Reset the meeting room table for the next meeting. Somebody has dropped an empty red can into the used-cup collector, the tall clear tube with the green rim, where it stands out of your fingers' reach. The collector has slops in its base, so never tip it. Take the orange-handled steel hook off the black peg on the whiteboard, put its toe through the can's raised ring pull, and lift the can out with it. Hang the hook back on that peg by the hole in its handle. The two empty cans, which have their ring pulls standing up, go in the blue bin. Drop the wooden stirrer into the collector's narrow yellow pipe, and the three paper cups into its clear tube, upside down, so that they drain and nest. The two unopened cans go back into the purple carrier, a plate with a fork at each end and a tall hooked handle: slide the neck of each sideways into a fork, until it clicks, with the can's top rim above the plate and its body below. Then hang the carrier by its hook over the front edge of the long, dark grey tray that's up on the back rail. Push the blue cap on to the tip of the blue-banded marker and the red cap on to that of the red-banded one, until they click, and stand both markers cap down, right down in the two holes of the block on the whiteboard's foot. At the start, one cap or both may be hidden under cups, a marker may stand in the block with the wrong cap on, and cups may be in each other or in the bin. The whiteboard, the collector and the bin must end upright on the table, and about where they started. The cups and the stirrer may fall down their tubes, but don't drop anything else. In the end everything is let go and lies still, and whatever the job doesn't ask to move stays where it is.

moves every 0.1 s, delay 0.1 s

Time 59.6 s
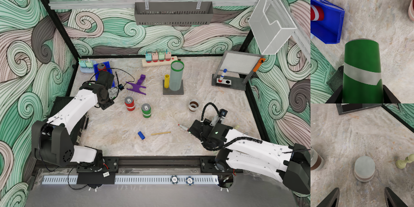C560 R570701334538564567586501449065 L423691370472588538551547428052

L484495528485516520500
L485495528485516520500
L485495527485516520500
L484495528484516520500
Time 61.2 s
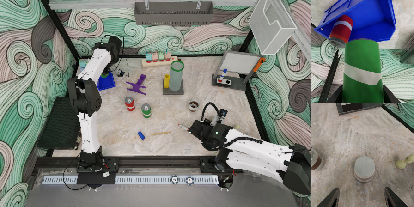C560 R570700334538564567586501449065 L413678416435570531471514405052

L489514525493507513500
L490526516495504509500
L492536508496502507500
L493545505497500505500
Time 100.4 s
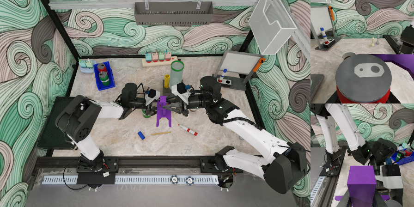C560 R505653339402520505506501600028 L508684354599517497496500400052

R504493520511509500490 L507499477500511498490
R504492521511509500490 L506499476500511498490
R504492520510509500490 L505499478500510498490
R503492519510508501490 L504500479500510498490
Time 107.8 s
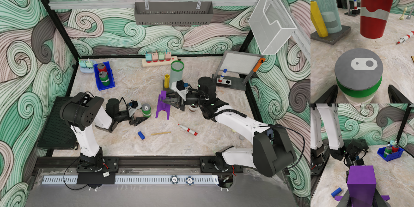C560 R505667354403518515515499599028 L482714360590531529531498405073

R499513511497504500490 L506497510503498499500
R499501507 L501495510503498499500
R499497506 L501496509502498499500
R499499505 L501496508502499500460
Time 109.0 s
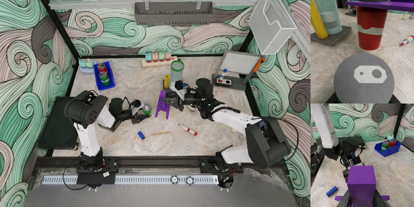C560 R505671357403519518519502598028 L483714362590531531533499405052

L498478494497500501490
L495476479496501501490
L492478466496501501490
L490491456493502502490
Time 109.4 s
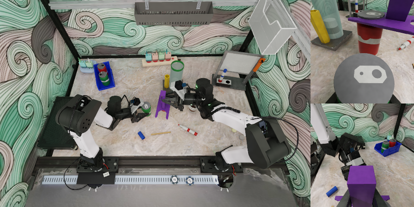C560 R505671357403519518519502598028 L482705359590531531533500406052

L487497453492500503490
L486494455494497502490
L488494465496496501490
L498489468500498499490
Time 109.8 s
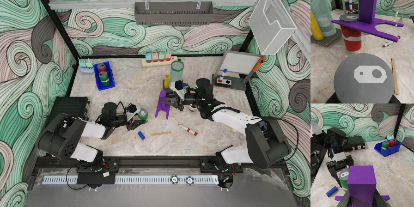C560 R505671357403519518519502598028 L478702345589533531534498406052

L506485470503500497490
L511479467507501495490
L519488471505501496490
L527500477500501497490
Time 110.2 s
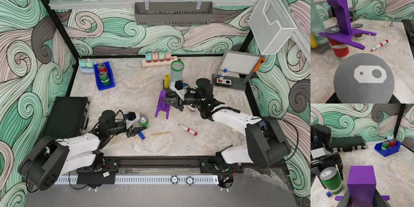C560 R505671357403519518519502598028 L483696334592527529529505404052

L531509482497500499490
L521505492498497498490
L523495497502498495490
L527490499504500493490
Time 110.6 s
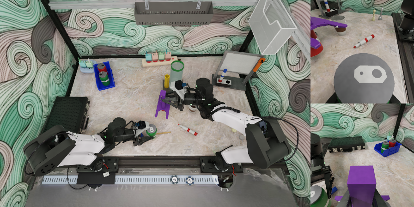C560 R505671357403518518519502598028 L491704327591535522524499403052

L532494495503502494490
L531488497504503493490
L524479511506499491490
L516476521506496490490
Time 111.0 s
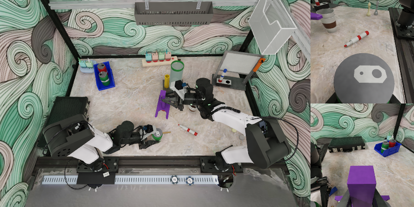C560 R505671357403518518519502598028 L499708323591538516519498402052

L510478522505496491490
L507482521503496493490
L506484517503497494490
L506485513503498494490
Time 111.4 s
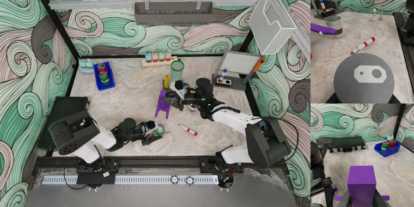C560 R505671357403518518519502598028 L501707329591535521523499403052

L505488511502499495490
L505488511502499495490
L506486512503499494490
L505486508503500494490
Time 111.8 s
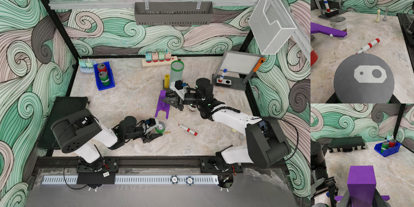C560 R505671357403518518519502598028 L501707332591535523525499403052

L504486505503501495490
L504485503503501494490
L505485503503501494490
L504485502503501494490
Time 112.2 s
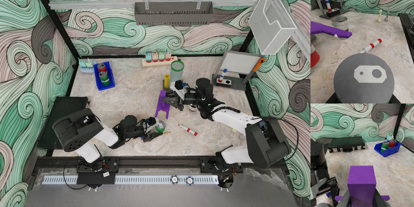C560 R505671357403518518519502598028 L501707333591535524526499403052

L504485502503501495490
L504487502502501495490
L503489502502501496490
L502491501502500497490
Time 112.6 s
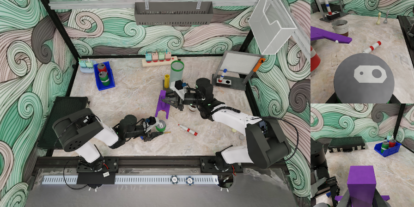C560 R505671357403518518519502598028 L502705333592532523525500403052

L501494501
L500497500
L500498500
hold
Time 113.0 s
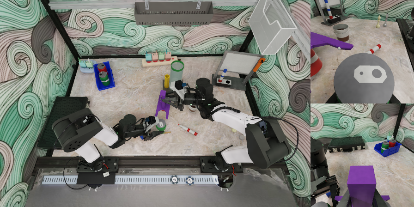C560 R505671357403518518519502598028 L503703334592530524525500403052

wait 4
R501500500 L499499502
R501500501 L498496503
L498496503
L498500503
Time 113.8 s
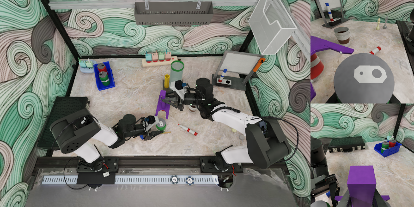C560 R505670357403518518518502598028 L503700334593528524525501403052

L498506501498499503490
L498508500497500503490
L498508500497500503490
L499507500498500503490
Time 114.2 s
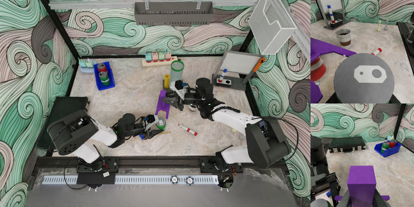C560 R505670357403518518518502598028 L502700334593528525526501403052

L499505500
L499503500
hold
hold
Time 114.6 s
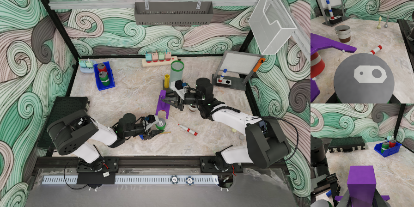C560 R505670357403518518518502598028 L502702334592531524526500403052

hold
L501498500
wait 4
R498500498
R497500496501499500490
R495500494501498500490 L499500502500499499490
R494500492500497500490 L498500503
R491501489500496500490 L497499505500498499490
R490501487499495500490 L497499506500497499490
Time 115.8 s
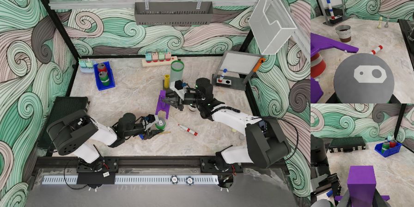C560 R504670356403518516517502599028 L502702335592531525527500404052

R490502484498494500490 L496499509500496499490
R491504481496492500490 L495498512501494499490
R492506479493491499490 L495497515501493499490
R493507478492491499490 L495497515501492499490
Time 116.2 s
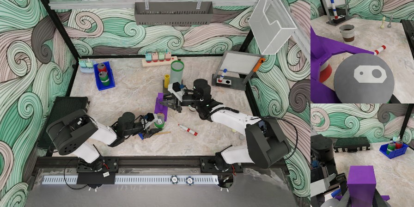C560 R501670353402518511512502599028 L501702337591531527529500404052

R494509478491492499490 L495496516501492499490
R495510477490491499490 L495496517501491499490
R495511476489491498490 L495495518502490499490
R495512474488490498490 L494495520502490498490
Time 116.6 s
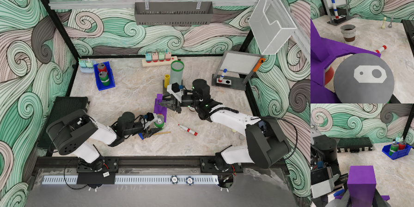C560 R501670352402518509510503599028 L500702337591531528529500404052

R495512473488490498490 L494494521502489498490
R496512474488490498490 L494493522502489498490
R497513476488492498490 L494493521502489498490
R497513477488492498490 L494493521502489498490
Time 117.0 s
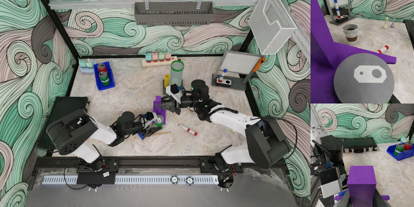C560 R499670349402518505506504600028 L500702339590531529531500405052

R498514477488492497490 L494493521502489498490
R498514477488492497490 L494493521502489498490
R498514477488492497490 L494493521502489498490
R498514477488492497490 L494493520502490498490
R498514477487492497490 L495493519502490498490
R498515476487492497490 L495494518502490498490
R498515476486492497490 L495494518502490498490
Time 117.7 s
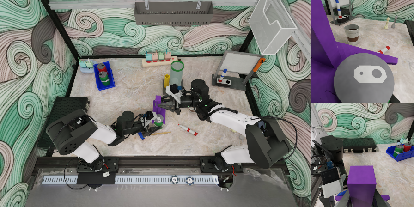C560 R499670350402517505506503600028 L500702339590531530532499405052

R498516476486492497490 L495494518502491498490
R498511487493497498490 L497497509502495499490
R499506498499502499490 L499500501501500500490
R499505501500503499490 L500501498501501500504
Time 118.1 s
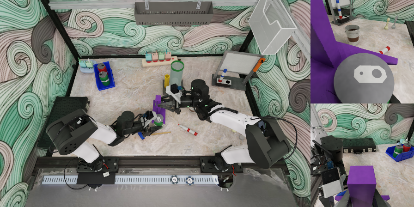C560 R499669350402517506506502600028 L500701340590531530532499405052

R500504503501503499490 L500502495501502500500
R500504502501503499490 L501502494500503500518
R500504501 L501503493500503500518
R500504500 L501504493500503501512
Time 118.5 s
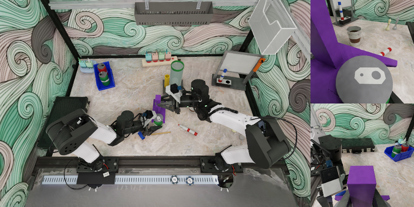C560 R499670351402518508508502600028 L500699341591527533534501406069

R499502499 L499512489498503504500
R499501498 L498516488496503505500
R499501498 L498516488496504505500
R500501498 L498515489496503505500
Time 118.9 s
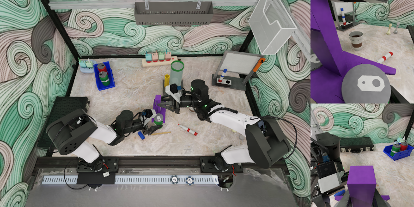C560 R499670351402518509509502600028 L500698342591526533534502406069

L498515490496503504500
L488522484494504507500
R500496499 L478529479493505509500
R499494500 L476528480493505510500
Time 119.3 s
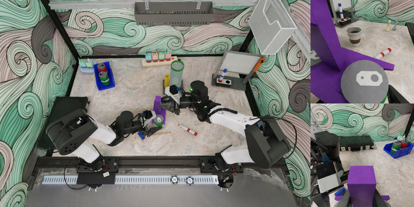C560 R499672351402520509510503599028 L498702339590530531532500405069

R509493506499504500490 L470525484493502511500
R518492513496508498490 L466523487493499513500
R522492515495510497490 L466524488493498514500
R528488521495513497490 L479520489493500515495
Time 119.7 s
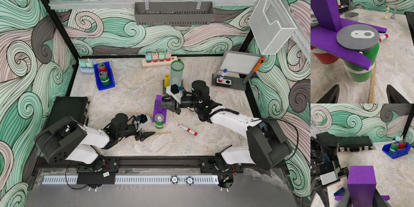C560 R502670352403520514515502599028 L488706335587539530533498406069

R529484524495514497490 L492516491493502517495
R531479527496515498490 L500510494494503518500
R532474529497516498490 L505504498496503518500
R533474528497516499490 L504506499496502520500
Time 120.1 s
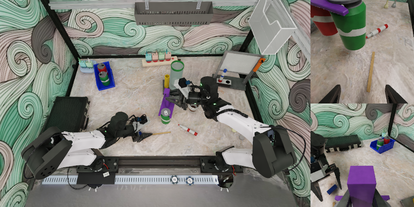C560 R512666360407522528530504595028 L489706334583550525530499405065

R533475527497516499490 L502510498495501521500
R533477526496516499490 L501511498494501522491
R533476526496516499490 L501512498494501522491
R533475526496516499490 L501513498494501523500
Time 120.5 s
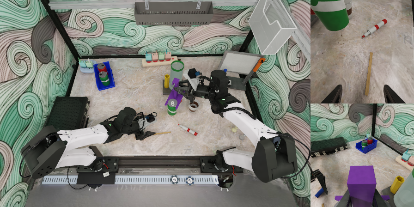C560 R522659368413523543545504589028 L492705333574563521527500404056

R534473526496516499490 L500512498494501523500
R535473526496516499490 L500511498495501522500
R535474526497516500490 L499510498495501522500
R535476526496517500490 L499510497495501522492
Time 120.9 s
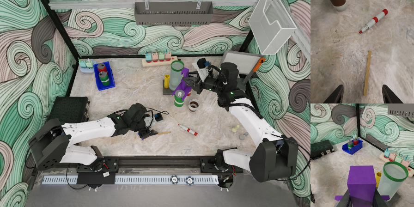C560 R533651376422524557559503580028 L496705333563576516524501403056

R535478526496517500490 L499509497495501523492
R535479527495517500490 L498509497495502523500
R536479529496517500490 L497509497495502523495
R536478530496518500490 L496509497494502523495
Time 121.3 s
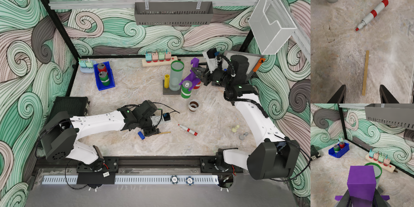C560 R543644384432525569572502569028 L499705333550586511521501402046

R536478530497518500490 L495509496494502523500
R527483522497514500490 L493508496496501519500
R526483524497514500490 L492508495496501519500
R526482529497516501490 L493507495495502521500
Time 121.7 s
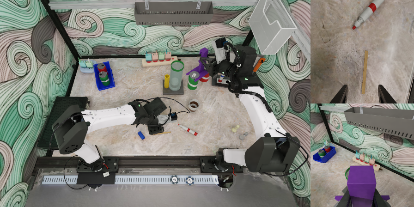C560 R551639391444527578581502558028 L501705332537593507519500402044

R528480534497518501490 L496506497495502522500
R527478540498521501490 L497505496495502524492
R523478542498522500490 L493505494494502526492
R519480540499521500490 L491506494494502525495
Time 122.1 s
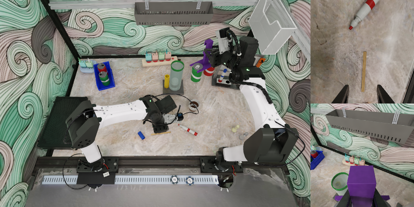C560 R557634402458529586590502544028 L506705333522598503515499401037

R513484541499521500490 L497506497495502522495
R509487542498521501490 L504505499496502519495
R508487542498521501490 L510504501497502516500
R507489544497522500490 L502505499498501513500
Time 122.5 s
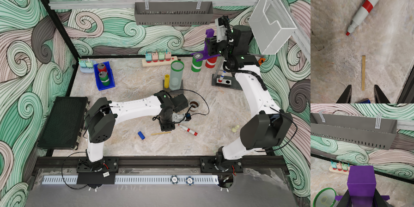C560 R557632415473532591596501528028 L513704334511599500512499401032

R506491544497523500490 L490506497498500511500
R506493539497522500490 L483507496498499510500
R503493537498519500490 L486506497498499509500
R502492533499516500490 L488506498498499508500
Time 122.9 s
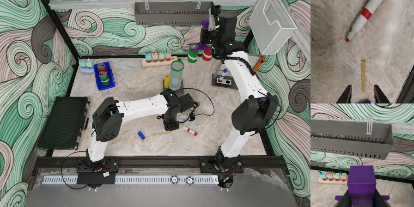C560 R554631428488535593599500513028 L513704334507600499512498401032

R501489531500513500490 L489506498499499508500
R501489525501511500490 L491506499499499506500
R503492515500509500490 L494504499499499504500
R507493511501508500490 L497501500
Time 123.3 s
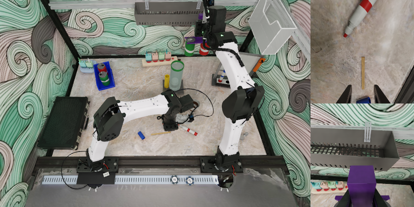C560 R551629438495535594600500506028 L511706333502600498512498401032

R509493511501507501490
R509491512503506501490
R509490512503505501490
R509491510503505501490
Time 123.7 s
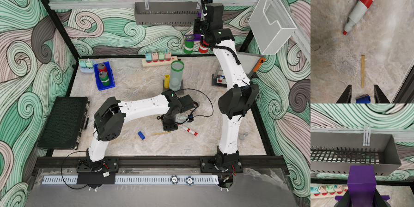C560 R551629440497534594600499503028 L511706333501600498512498401032

R509490511503505501490
R510490510503505501490
R511491510503505501490
R511493507503505501490
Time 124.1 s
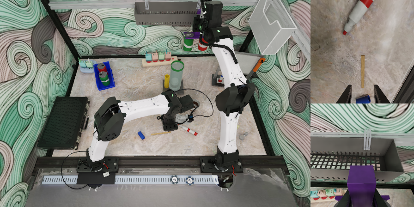C560 R551628444497532595600500503028 L511706333501600498512498401032

R511495504502504501490
R510495502502504501490
R510494502502504501490
R509494502502504501490
R509494502502504501490
R509494502502504501490
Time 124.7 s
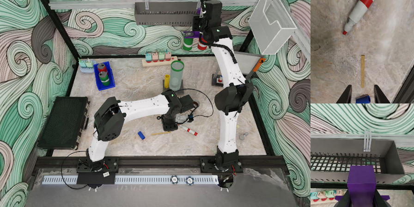C560 R551628444498532595600500502028 L511706333501600498512498401032

R507495502502503500490
R505496501
R502498501
hold
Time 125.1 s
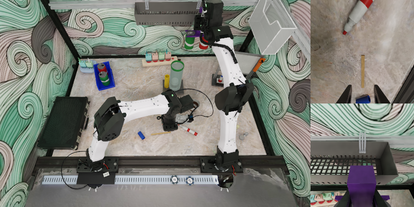C560 R553627445501531595600500499028 L511706333501600498512498401032

R498498500
R499498500
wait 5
R499498504502500501490
R499496508504501501490
R499497513506501501490
R500498517507501501490
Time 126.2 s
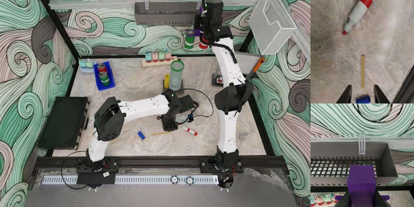C560 R553627446501530596600500499028 L511706333501600498512498401032

R501503514506501501490
R501506510505501500490
R501506506505501500490
R502504504505501500490
